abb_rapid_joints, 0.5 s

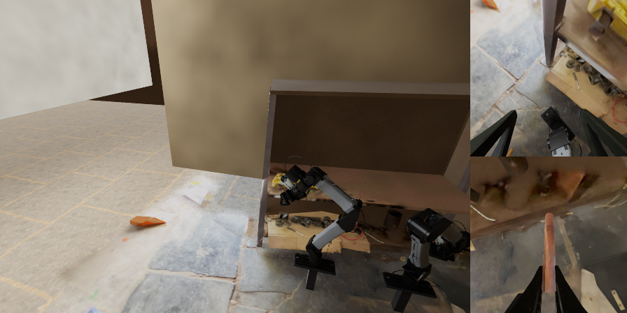R joints -59 71 33 -34 -27 -46, 186 -383 236, 54 -1 -84, -13 -99 -7, 18. L joints 72 62 92 -91 10 20, 90 393 496, 32 39 -86, 76 -65 -2, 92. Camera -971 384 1232, 87 25 -42, 28 -96 0
T_ROB_R: MoveAbsJ [-59.3,70.7,33.2,-33.8,-27.3,-46.0], vmax, fine, tool0;
T_ROB_R: g_MoveTo 18.0;
T_ROB_L: MoveAbsJ [71.6,61.7,91.6,-91.1,10.3,19.7], vmax, fine, tool0;
T_ROB_L: g_MoveTo 92.2;

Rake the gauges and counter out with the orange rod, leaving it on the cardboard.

T_ROB_R: MoveAbsJ [-67.0,86.4,24.7,-12.6,-33.2,-48.8], vmax, fine, tool0;
T_ROB_R: g_MoveTo 0.0;
